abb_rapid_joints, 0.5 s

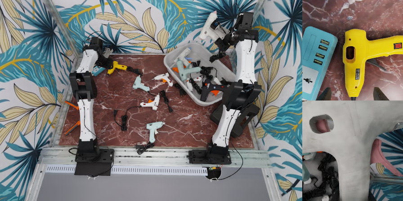R joints -10 122 137 -60 -17 -55, 552 -351 301, 71 18 -69, 60 -66 45, 32. L joints 3 146 136 -59 9 21, 579 304 65, 36 -13 -92, -34 -94 1, 52. Camera -167 -9 928, 49 2 -87, 2 -100 -2
T_ROB_R: MoveAbsJ [-9.8,122.2,137.3,-59.9,-17.1,-55.0], vmax, fine, tool0;
T_ROB_R: g_MoveTo 31.6;
T_ROB_L: MoveAbsJ [2.9,146.1,136.4,-58.6,8.9,20.5], vmax, fine, tool0;
T_ROB_L: g_MoveTo 52.4;

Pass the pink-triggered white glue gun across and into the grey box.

T_ROB_R: MoveAbsJ [-13.2,143.3,145.4,-64.4,-22.2,-70.9], vmax, fine, tool0;
T_ROB_R: g_MoveTo 0.3;
T_ROB_L: MoveAbsJ [2.2,151.2,135.1,-54.8,7.6,20.2], vmax, fine, tool0;
T_ROB_L: g_MoveTo 52.0;
